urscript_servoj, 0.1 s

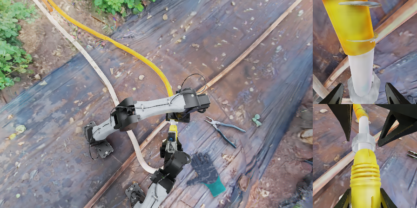R joints 15 71 25 7 -21 -26, 298 -51 90, 60 54 -59, 73 -67 13, 42. L joints -24 133 123 -91 3 -73, 368 22 96, -19 2 -98, 74 -65 -15, 65. Camera 179 -75 1002, 18 22 -96, 79 -62 0
servoj([0.2688, 1.2448, 0.4292, 0.1282, -0.3715, -0.4484]) # right
rq_move(140) # right
servoj([-0.4153, 2.3145, 2.1459, -1.5825, 0.0603, -1.2681]) # left
rq_move(76) # left

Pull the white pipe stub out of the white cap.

servoj([0.2702, 1.2472, 0.4353, 0.1257, -0.3776, -0.4449]) # right
rq_move(178) # right
servoj([-0.3934, 2.1821, 1.9299, -1.3873, 0.0217, -1.2557]) # left
rq_move(73) # left
